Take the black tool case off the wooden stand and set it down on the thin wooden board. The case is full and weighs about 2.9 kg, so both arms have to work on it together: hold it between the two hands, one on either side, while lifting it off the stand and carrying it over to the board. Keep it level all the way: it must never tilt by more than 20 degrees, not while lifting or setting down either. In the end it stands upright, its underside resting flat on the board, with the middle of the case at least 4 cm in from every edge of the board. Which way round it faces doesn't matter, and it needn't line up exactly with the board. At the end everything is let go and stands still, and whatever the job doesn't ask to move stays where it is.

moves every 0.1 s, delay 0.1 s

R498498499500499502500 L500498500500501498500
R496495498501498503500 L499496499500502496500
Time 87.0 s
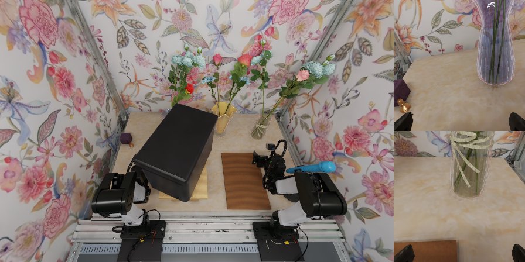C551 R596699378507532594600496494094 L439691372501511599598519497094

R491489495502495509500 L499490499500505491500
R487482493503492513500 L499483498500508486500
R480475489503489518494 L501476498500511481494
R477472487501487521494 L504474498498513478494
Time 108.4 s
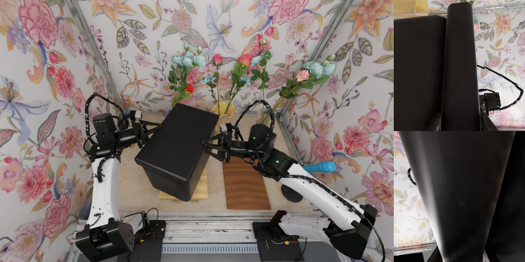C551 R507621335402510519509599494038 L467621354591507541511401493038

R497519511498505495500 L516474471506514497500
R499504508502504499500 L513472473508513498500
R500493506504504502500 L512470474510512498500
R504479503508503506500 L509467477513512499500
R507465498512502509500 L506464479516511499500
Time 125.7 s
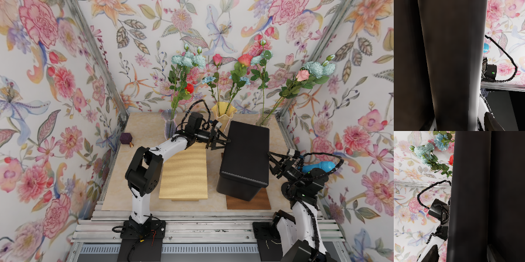C551 R581659347434499575505600506046 L539658362596514476513401494047

R498549498476501514500 L502550507485489517500
R499549498475501514500 L502550508485489517500
R499549498475501514500 L502549507486489516500
R499549498475501514500 L502549507486489516500
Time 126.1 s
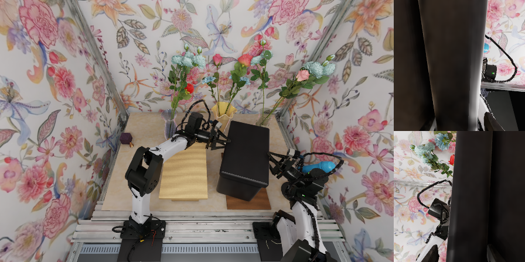C551 R581659347434498575505600507046 L539658362596514476513401494046

R499549498475501514500 L502549507486489516500
R499549498475501514500 L502549507486489517500
R499549498475501514500 L502549507486489517500
R499549498475501514500 L502549506486490517500
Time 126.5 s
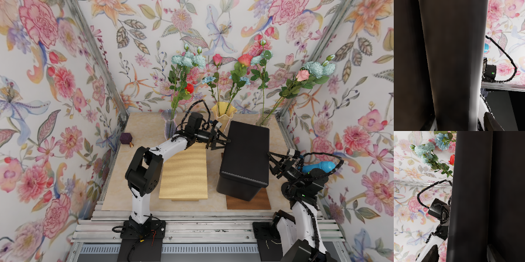C551 R581659347434498575505600507046 L539658362596514476513401494046

R499549498474501514500 L502549507486489517500
R499539498479500512506 L498532510490490512506
R500528499483500510506 L493516514495490508506
R504527497484501511519 L486517515494490509519
R508527495483502511516 L479519517494490510516
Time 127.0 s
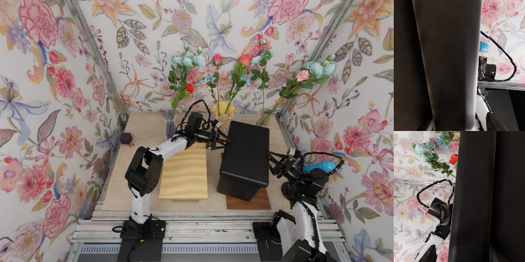C551 R581658347434498575507599509053 L539658361596513475512401493053

R513517494485502511530 L470514518493491509529
R515506493487503511522 L465509516493492509521
R513488493489503509521 L465495514495493507520
R510473494491502508509 L470483510497495505509
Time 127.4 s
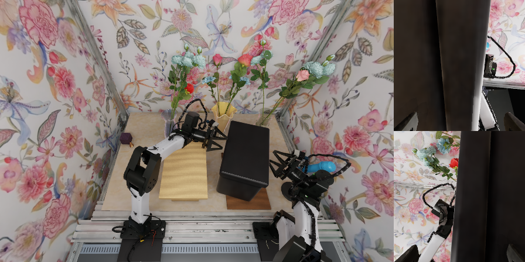C551 R585656346436498577506599508086 L534659363596514475513401494087

R505466495491502508505 L479474504498496504505
R503470497490502509500 L486472500498497503500
R502480499488502511500 L489477499497496504500
R504487501488502511500 L490483500497496504500
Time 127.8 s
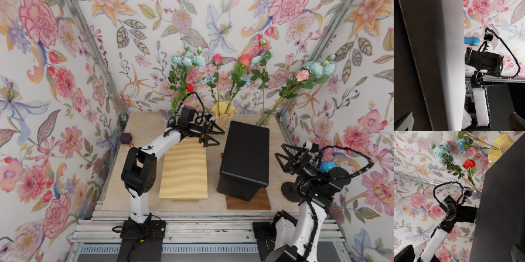C551 R585637342435496576516597518092 L530650363595512472509401490093

R505503503486502513500 L491492503496494505500
R506513505485503514500 L491499504495493506500
R507520506484503515500 L491503506495492507500
R507521506485503514500 L491504507495492507500
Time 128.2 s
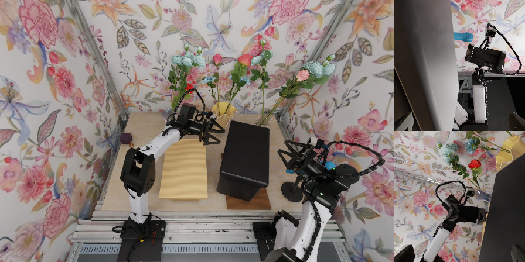C551 R585631341435496576517597520092 L530646362595510469507401489093

R507519506486503513500 L492504507495492508500
R506519506487503513500 L492504508495491507500
R506518506487503512500 L493504508496492507500
R506516505489503511500 L494506508496492506500
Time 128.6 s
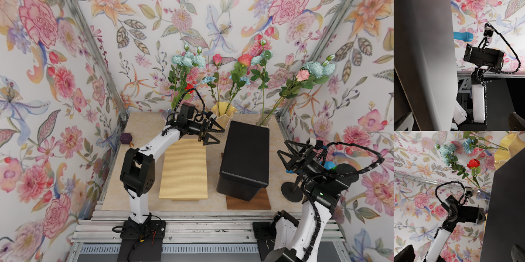C551 R585632341435497576514598516092 L529645362595511470508401490093

R505515504490502510500 L496509506495494506500
R504513503492501508500 L499509504495496505500
R502511502493500506500 L500508501496498503500
R501507502495500504500 L500504500
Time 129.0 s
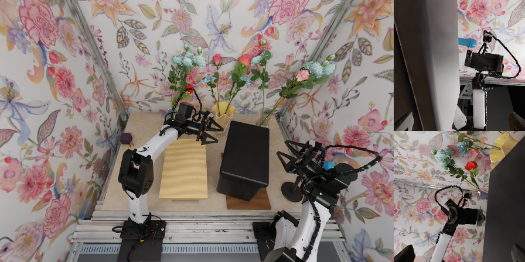C551 R586635342437497578508599510092 L528646364596514475513401493093

R500504500497500502500 L500502500
hold
R499498499
R499497499502499498500
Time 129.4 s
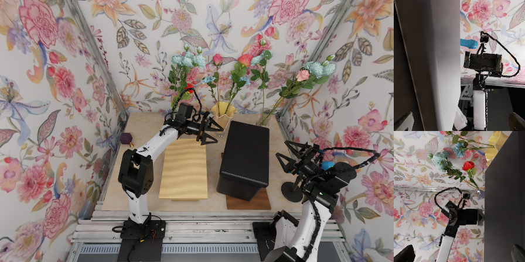C551 R587637343438499578504600504092 L528646364596515476514401493093

R499496499502499498500
R499496499502499498500
R499496499502499498500
R499496499
